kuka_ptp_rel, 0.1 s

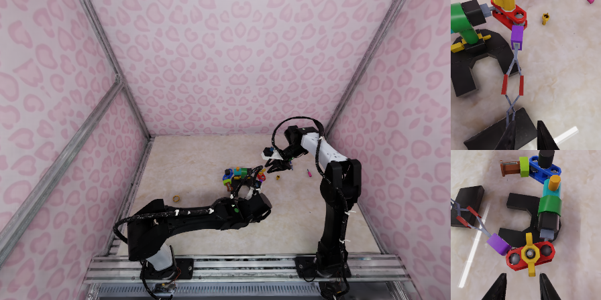R joints 9 120 106 -77 -42 -91, 379 -132 147, -12 66 -74, 99 17 -1, 32. L joints -69 92 60 -21 -25 -36, 212 -47 123, 59 -35 -73, -44 -90 8, 22. Camera -133 67 872, 66 0 -75, -1 -100 -1

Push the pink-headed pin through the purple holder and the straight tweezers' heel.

R: PTP_REL {A1 0.00, A2 -0.20, A3 -0.29, A4 0.32, A5 -0.04, A6 0.17}
R: GRIP(31.2)
L: PTP_REL {A1 -0.06, A2 -0.03, A3 -0.11, A4 0.12, A5 -0.02, A6 0.00}
L: GRIP(21.8)
